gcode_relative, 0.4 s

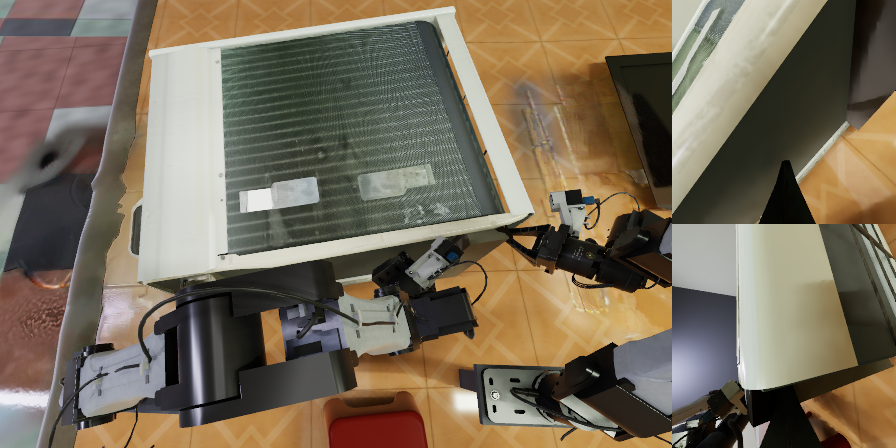R 263 -304 299, 48 77 -42, -3 -47 -88, 0. L 228 -116 255, 78 -10 -62, -47 -74 -48, 0. Camera 54 0 887, 36 2 -93, 3 -100 -1

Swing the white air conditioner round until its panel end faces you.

T1 G91 G1 X-6.3 Y-5.9 Z-19.3 A-4.3 B4.4 C-0.5 S0.0
T2 G91 G1 X-1.0 Y-4.8 Z-1.7 A0.8 B-1.5 C1.9 S0.0
